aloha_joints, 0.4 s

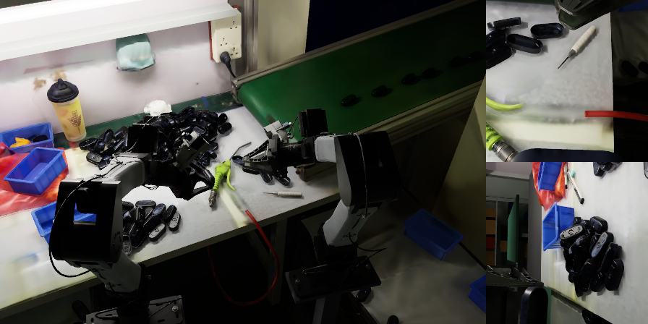R joints -4 71 34 -8 -66 38, 276 -95 162, 34 89 -29, 5 -32 -94, 17. L joints -18 70 41 -21 46 36, 246 24 155, 21 -82 -53, -96 -28 5, 56. Camera -576 127 935, 73 -18 -66, -24 -97 0
[-0.306, 1.216, 0.719, -0.362, 0.804, 0.636, 0.61, -0.065, 1.245, 0.585, -0.132, -1.161, 0.655, 0.18]

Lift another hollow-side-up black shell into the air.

[-0.463, 1.322, 0.953, -0.720, 0.479, 0.790, 0.57, -0.110, 1.142, 0.632, -0.358, -0.895, 0.293, 0.18]
